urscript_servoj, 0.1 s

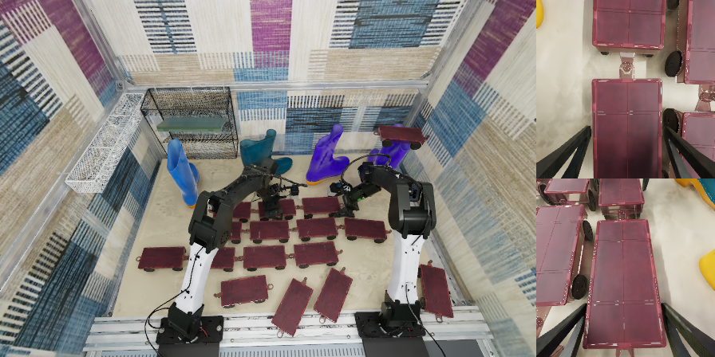R joints -4 131 96 -59 -45 -95, 422 -213 32, -1 70 -72, 100 1 -1, 92. L joints -29 134 111 -55 20 55, 413 15 42, 0 -41 -91, -100 -7 3, 92. Camera -114 57 879, 63 0 -78, -2 -100 -2
servoj([-0.0627, 2.2801, 1.6755, -1.0246, -0.7776, -1.6648]) # right
rq_move(2) # right
servoj([-0.5010, 2.3359, 1.9413, -0.9548, 0.3563, 0.9647]) # left
rq_move(1) # left

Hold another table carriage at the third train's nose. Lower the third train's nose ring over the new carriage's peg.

servoj([-0.0610, 2.2100, 1.7185, -1.1028, -0.7942, -1.6663]) # right
rq_move(0) # right
servoj([-0.5014, 2.3252, 2.0008, -1.0235, 0.3657, 0.9717]) # left
rq_move(0) # left
